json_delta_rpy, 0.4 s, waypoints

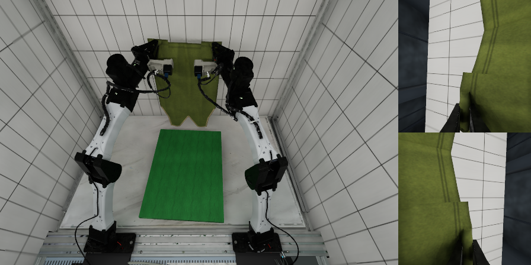R 556 -125 579, 85 38 37, -41 3 91, 11. L 567 97 583, 80 -47 38, 42 -2 -91, 11. Camera -108 -66 886, 63 0 -78, 0 -100 0

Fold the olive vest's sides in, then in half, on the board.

{"right": {"position": {"x": -0.7, "y": -0.2, "z": 1.4}, "rotation": {"roll": 0.1, "pitch": -0.2, "yaw": 0.0}, "grip": 0.00}, "left": {"position": {"x": 0.2, "y": 0.0, "z": -0.2}, "grip": 0.00}}
